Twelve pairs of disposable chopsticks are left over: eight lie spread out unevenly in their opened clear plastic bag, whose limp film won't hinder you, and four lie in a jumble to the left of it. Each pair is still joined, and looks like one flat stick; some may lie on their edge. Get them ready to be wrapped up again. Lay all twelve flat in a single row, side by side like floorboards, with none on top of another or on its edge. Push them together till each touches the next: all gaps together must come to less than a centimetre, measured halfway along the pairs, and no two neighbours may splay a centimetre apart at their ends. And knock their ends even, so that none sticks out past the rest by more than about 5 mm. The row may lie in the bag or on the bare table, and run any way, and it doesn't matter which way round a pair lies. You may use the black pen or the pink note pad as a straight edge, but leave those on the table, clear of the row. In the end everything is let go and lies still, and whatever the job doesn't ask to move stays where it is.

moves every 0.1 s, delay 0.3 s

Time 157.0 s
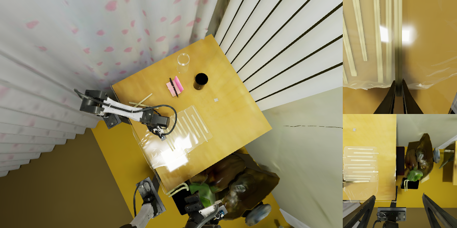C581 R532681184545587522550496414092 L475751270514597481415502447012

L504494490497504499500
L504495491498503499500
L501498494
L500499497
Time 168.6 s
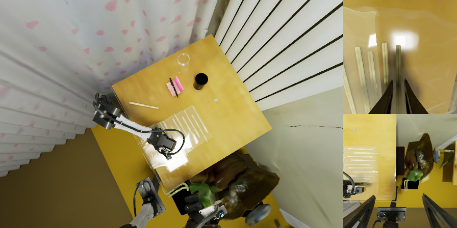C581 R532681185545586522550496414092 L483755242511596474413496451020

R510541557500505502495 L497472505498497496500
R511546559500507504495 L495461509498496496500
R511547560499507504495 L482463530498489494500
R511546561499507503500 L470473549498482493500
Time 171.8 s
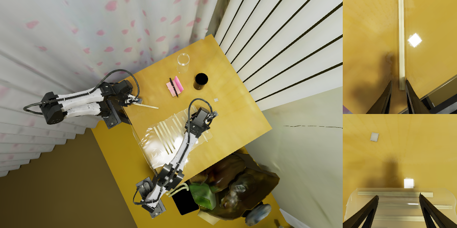C581 R549745282546585525549499413079 L433751313532595496479503402025

R514514510497500504500 L500503494495498501500
R512524507495500505500 L500506494495498502500
R508531502495500505500 L499510495495499504500
R503524497496499505500 L499511497495499505500
R502515496498499504500 L499511497496499505500
R497507494499499504500 L499509498497499504500
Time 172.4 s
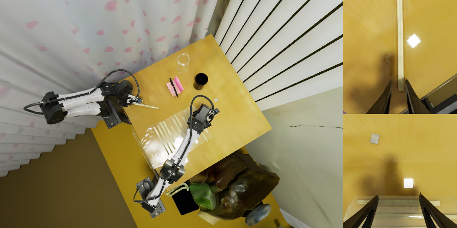C581 R552749286544587522548498413079 L433752312532595494479501402025

R492507492498500506500 L499508498497499504500
R484508488496500509500 L499506498498499504500
R476507484495500511500 L499505498498499503500
R471507481494499513500 L500503500499498502495
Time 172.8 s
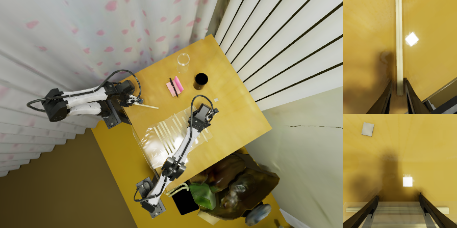C581 R552754286543588520548497413079 L433755312528595491479497402025

R466507480492498515500 L499503500499498502495
R462507480493498514500 L499503499499498502490
R461507483494498513500 L498503498498499502490
R459507482495497512500 L498499498499499501492
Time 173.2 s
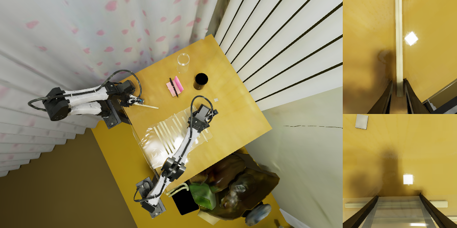C581 R549754283539590517546497411079 L433755312527596490480496402022

R459507481496497511500 L498494498500499499494
R458508480496497509500 L498486498502499496495
R459508480497497508500 L500478499504499492495
R459508480497497507500 L506476496505496491495
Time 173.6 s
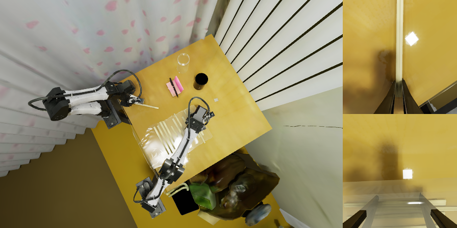C581 R542754279532594513546496411079 L434755312528596491480496402011

R460508479497498507500 L509478491504493493505
R461508478497498506500 L511486486502489497500
R461507477496498506500 L512491486501485499500
R461508477496498506500 L514494487501481501500
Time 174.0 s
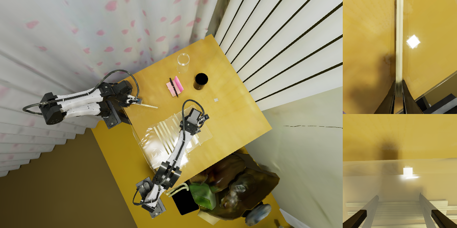C581 R533754275530594513547497412079 L434750310534594494481501402011

R462508477497499506500 L516494489501479500500
R462508476497499506500 L518493490501478500500
R462508475496499506500 L520490490501478499500
R462508475497499506500 L522489489501478498500
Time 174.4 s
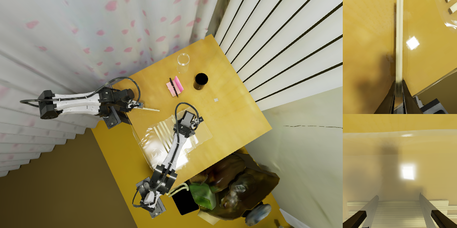C581 R525754272530595513547497412079 L436749302534594495488499401011

R463508475497499505500 L523489489501478497500
R463508475497499505500 L523489488501478497500
R465508476497499506500 L524489487501478496500
R469508478496499506500 L525489487501479496500
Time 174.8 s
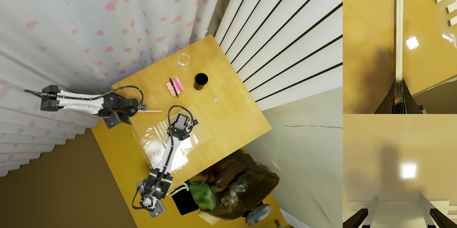C581 R516754268530595513548498412079 L439750296530595499504498400011

R473508479496499506500 L524489486501479496500
R490503488497499506500 L525489486500479495500
R504499495497499505500 L525489485500480495500
R507478492497499505500 L525490484500480495500
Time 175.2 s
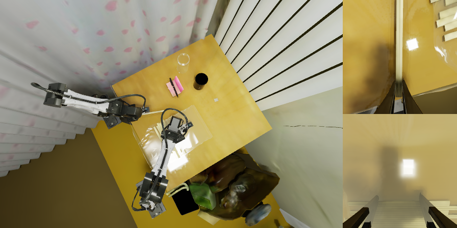C581 R510754264530595513548497412079 L443750290527596503521497402011

R508458490499498503500 L525491483500481495500
R505450457503499499500 L524492482500484495500
R501445429507498495500 L525493482501486495500
R497445403508498493506 L525497482502490495500
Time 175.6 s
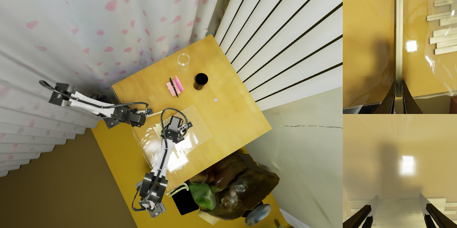C581 R509752262526596509548495412079 L448750284525597506536496407011

R498454396506498492506 L524500482502493495500
R497465394504498492507 L519505489503495497500
R496471395502497492500 L515508494504496499500
R494476405501496492500 L513507498504498499500
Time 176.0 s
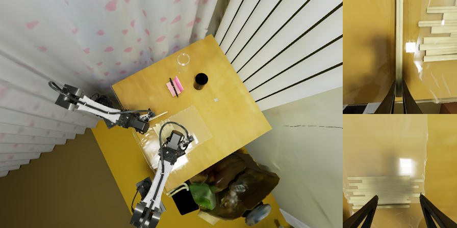C581 R508736240531594515547499412082 L452752277524597508546496411011

R493481417500495493500 L509507499504499500500
R491490438499494496500 L507503499
R490497453498493499500 L505503500
R490504474498492501500 L504503500
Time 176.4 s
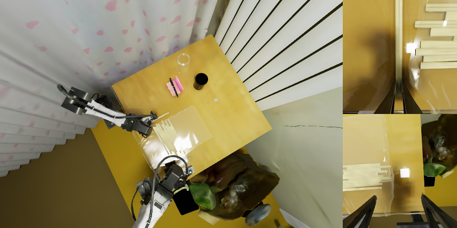C581 R509723207542589520544500410087 L455755275523597511549498413011

R489508487498492503500 L504503500
R489512495498493504500 L504503500
R489512496499496504500 L504503500
R490511495499497504500 L504503500
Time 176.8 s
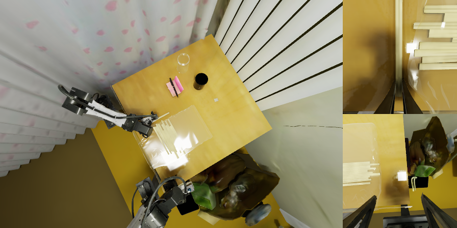C581 R509717193548585521544497410087 L456755275523597511549498413011

R491510495499498504500 L504503500
R493507497500498503500 L504503500
R496504499 L504503500
R497503499 L504503500
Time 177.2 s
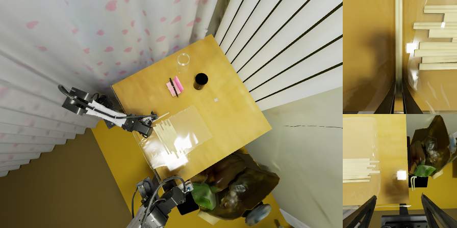C581 R508719192546586521547497412087 L456755275523597511549498413011

L504502500
L504502500
L504503500
L504502500
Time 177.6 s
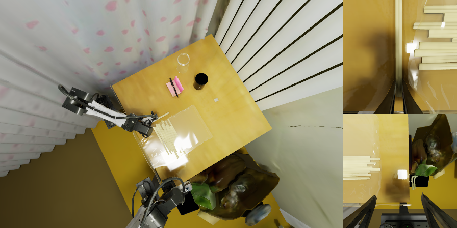C581 R506720192544587523549498413087 L456755275523597511549498413011

L507502499
L511502498
L516502493
L518501490502500499500
L516501485
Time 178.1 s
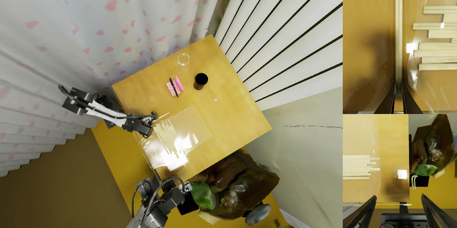C581 R506720192544587523549498413087 L456755275523597511549498413011

L514501482
L514501480
L513501479
L513501479
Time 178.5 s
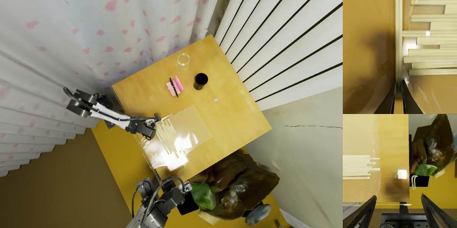C581 R506720192544587523549498413087 L461755272523597511548498413011

L512501478
L512502478
L512502478
L511502480
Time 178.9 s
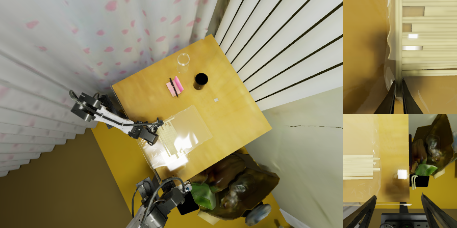C581 R506720192544587523549498413087 L465755266524596512548499412011

L510502481
L508502484
L506502486
L504502490
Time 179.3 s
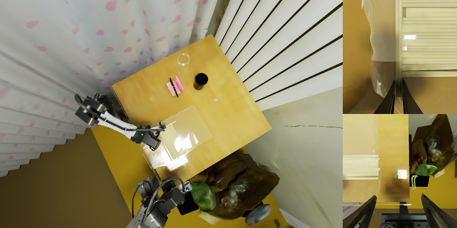C581 R506720192544587523549498413087 L468755260524596512549499413011

L503502492
L502502494
L502502494
L502502494
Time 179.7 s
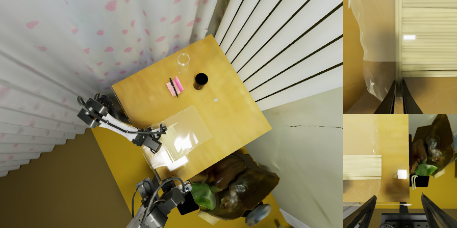C581 R506720192544587523549498413087 L469755257524596512549499413011

L502502494
L501502496
L501502497
L500502498
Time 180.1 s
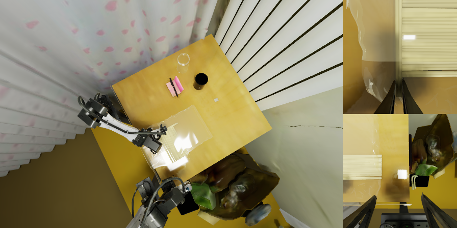C581 R506720192544587523549498413087 L470755257524596512549499413011

L500502498
L500502498
L498501503
L495500508
L491495514501501499500
L488489521502501497500
L487480523504501496500
L493470520504501493500
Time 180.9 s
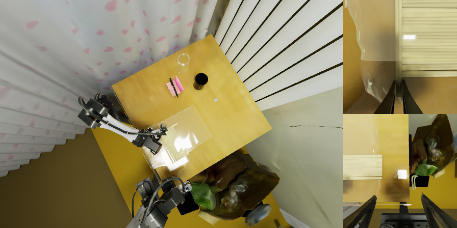C581 R506720192544587523549498413087 L470755257524596512549499413011

L500469515503509493500
L503473511503517493500
L505483505504529496500
L507488498504539497500
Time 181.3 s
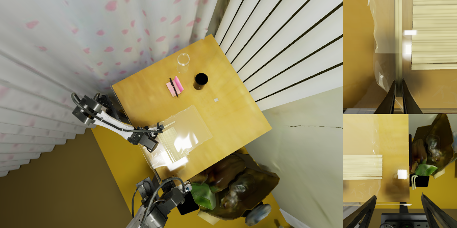C581 R506720192544587523549498413087 L465752260526596512547499412011

L510491492503547498500
L509491489503551498500
L509492487502553498500
L508493485502554498500
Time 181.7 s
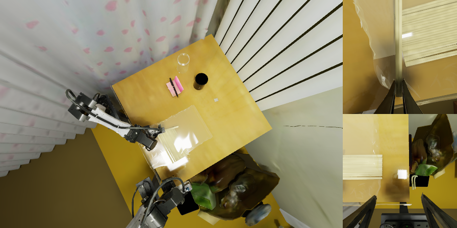C581 R506720192544587523549498413087 L467748259531595506522499403011

L510493483502555497500
L512494481501555497500
L515493480501553496500
L515492481500551496500
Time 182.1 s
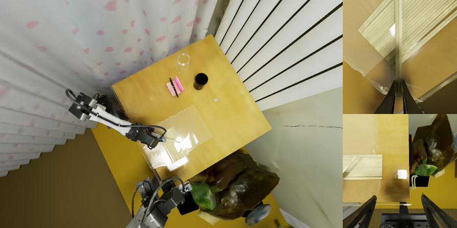C581 R506720192544587523549498413087 L469748254529595491473499404011

L512501486500543498500
L510511490500535500500
L506515495500523501500
L504513498500515501500
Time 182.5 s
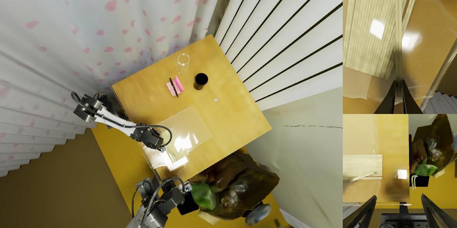C581 R506720192544587523549498413087 L471749249521596480430500428011

L506503499499508499500
L507499500499505498500
L506499501500503499500
L506499501
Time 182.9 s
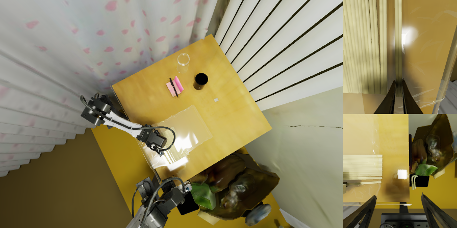C581 R506720192544587523549498413087 L471755247512597477416497446011

L506499501
L505499502
L504499502
L503499502
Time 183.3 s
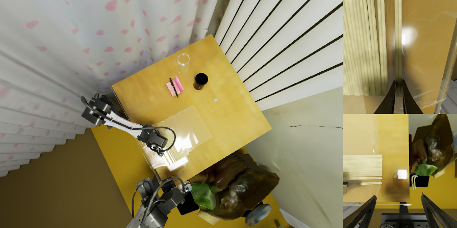C581 R506720192544587523549498413087 L472755247512596476415498448011

L502499502
L501499502
hold
hold
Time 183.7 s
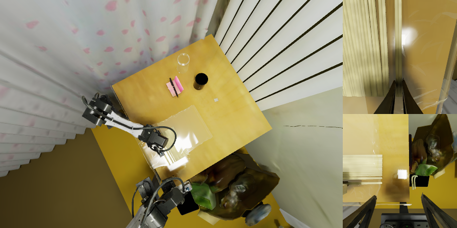C581 R506720192544587523549498413087 L473755247512596476414498449011

hold
L501500501500499499514
L501500501500499499511
L500497500500499499507
L500495499
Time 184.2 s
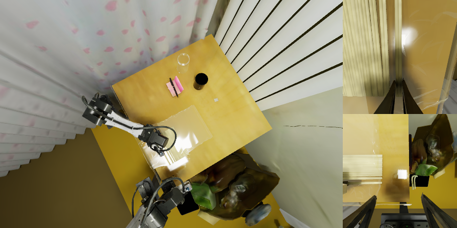C581 R506720192544587523549498413087 L473755247512596476414498449014

L500488499498500497500
L500481499498500496500
L499476495498500497500
L499473491497500497500
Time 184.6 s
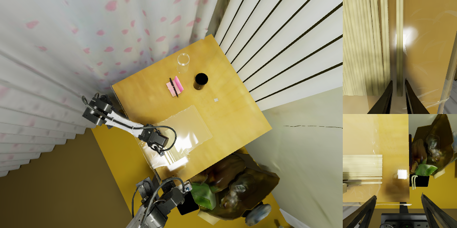C581 R506720192544587523549498413087 L473755247512596476414498449023

L507475475497500495495
L513479461496500495495
L514487448497501496490
L510501445499500500492
L504516463501499503493
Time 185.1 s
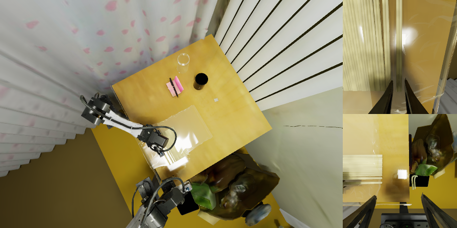C581 R506720192544587523549498413087 L474751245513596476414499449020

L501521479502498503495
L500514492501497502495
L501506493
L506500495
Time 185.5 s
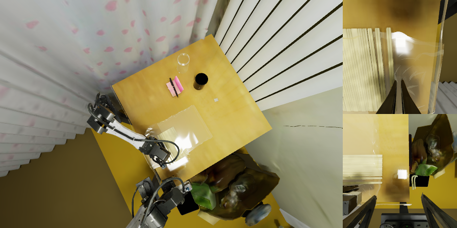C581 R506720192544587523549498413087 L477753231513596475413499452005

L509500497
L513500500
L514500503
L515500506
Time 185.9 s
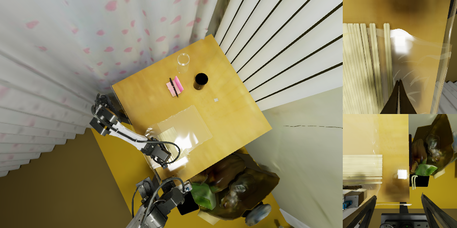C581 R506720192544587523549498413087 L478755230512596476413498450000

L514500507
L511500505
L509500503
L505500501
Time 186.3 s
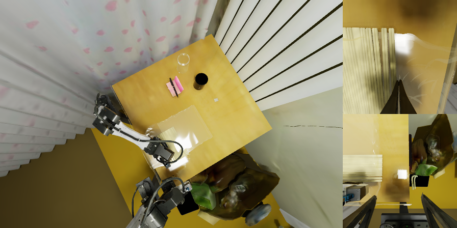C581 R506720192544587523549498413087 L482755231513596476414499449000

L502500499
L501501499
L500500498
hold
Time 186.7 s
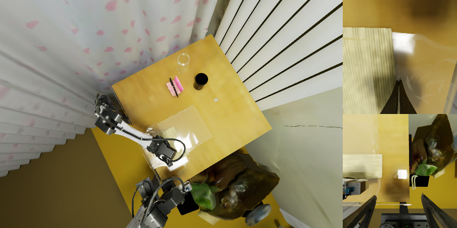C581 R506720192544587523549498413087 L485755233513596476414499449000

hold
hold
hold
hold
L496496497
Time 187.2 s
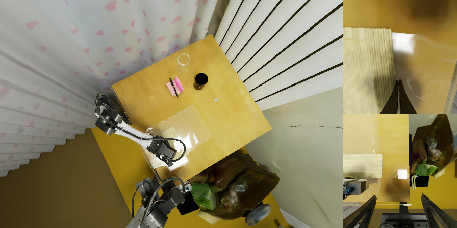C581 R506720192544587523549498413087 L485755233513596476414499450000

L492492495
L488478494500500501509
L487463494500500500509
L479449510497498497527
L474438527494495493522
L464438549493492492533
L460450562494490494523
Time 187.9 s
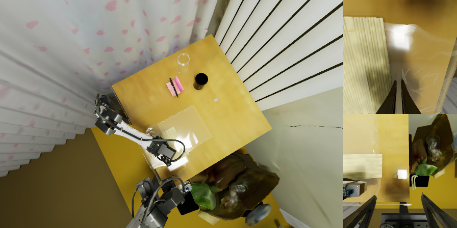C581 R506720192544587523549498413087 L481754234507598479414496450013

L459465566495491497531
L458472563496493498521
L462476553496495497523
L466478544496497496514
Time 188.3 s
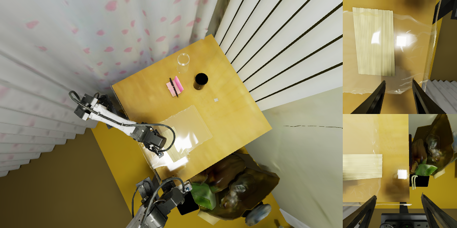C581 R506720192544587523549498413087 L471736250516595475418499443057

L473484531497499497514
L477489523497500498508
L484495512
L488498505
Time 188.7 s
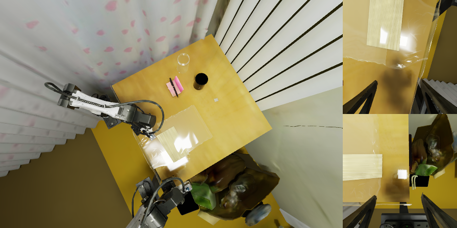C581 R506720192544587523549498413087 L461727269520594474424499435087

L490500500
L490501499
L490500500
L494499499
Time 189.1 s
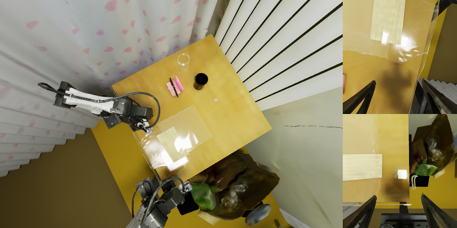C581 R506720192544587523549498413087 L458725273522594473424499435092

L497499499
L498501500
hold
hold
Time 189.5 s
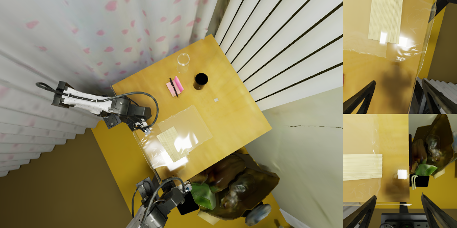C581 R506720192544587523549498413087 L456725273521593472423498436092

hold
hold
hold
hold
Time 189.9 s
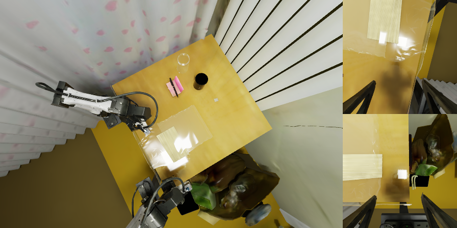C581 R506720192544587523549498413087 L456725273521593471423498436092

hold
hold
hold
hold
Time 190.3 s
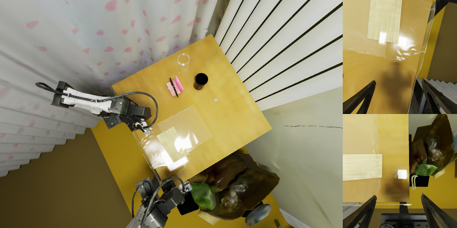C581 R506720192544587523549498413087 L456725273521593471423498436092

hold
hold
hold
hold
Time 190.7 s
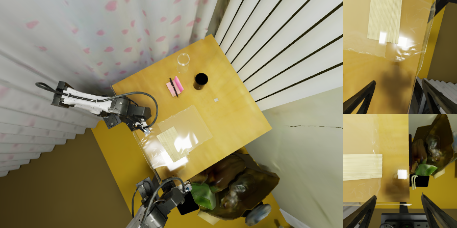C581 R506720192544587523549498413087 L456725273521593471423498436092

done
